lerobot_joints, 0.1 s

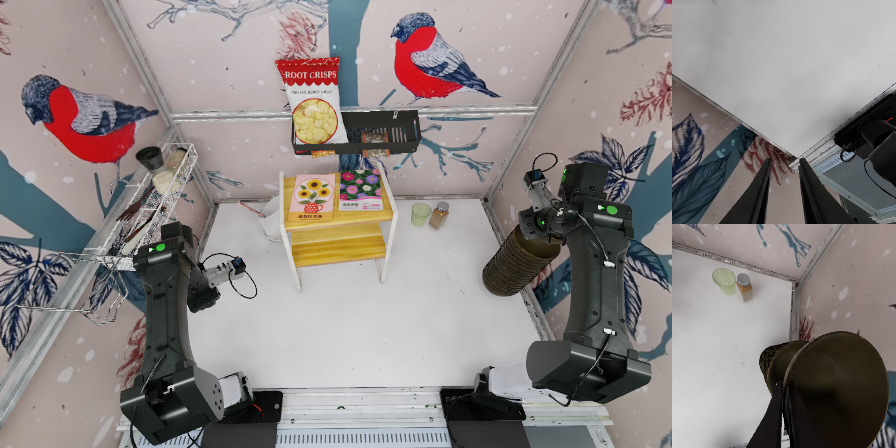R joints -19 84 102 -69 -1 -27, 340 -421 342, 60 -20 -77, 5 -96 29, 5. L joints 20 74 78 -86 -1 74, 208 382 221, 13 7 -99, -80 -58 -15, 29. Camera -119 51 897, 64 1 -77, -1 -100 -2
{"right_j1.pos": -19.0, "right_j2.pos": 84.1, "right_j3.pos": 102.4, "right_j4.pos": -69.1, "right_j5.pos": -0.8, "right_j6.pos": -27.2, "right_grip.pos": 5, "left_j1.pos": 19.5, "left_j2.pos": 73.6, "left_j3.pos": 77.9, "left_j4.pos": -85.7, "left_j5.pos": -1.0, "left_j6.pos": 73.9, "left_grip.pos": 31}

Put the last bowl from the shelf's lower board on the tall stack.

{"right_j1.pos": -19.6, "right_j2.pos": 82.9, "right_j3.pos": 100.0, "right_j4.pos": -67.2, "right_j5.pos": -1.5, "right_j6.pos": -26.8, "right_grip.pos": 0, "left_j1.pos": 19.5, "left_j2.pos": 73.6, "left_j3.pos": 77.9, "left_j4.pos": -85.7, "left_j5.pos": -1.0, "left_j6.pos": 73.9, "left_grip.pos": 32}
